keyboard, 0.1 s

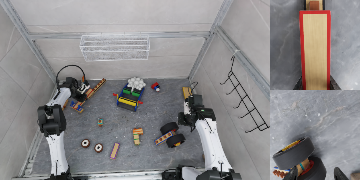R 300 736 347, 5 94 32, 99 -2 -12, 52. L -367 882 596, 20 91 35, 88 -1 -48, 31. Camera 912, 2 79 61, 100 -2 0

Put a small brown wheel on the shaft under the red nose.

R> a2 r2 s1 L> d1 r13 s1 x31
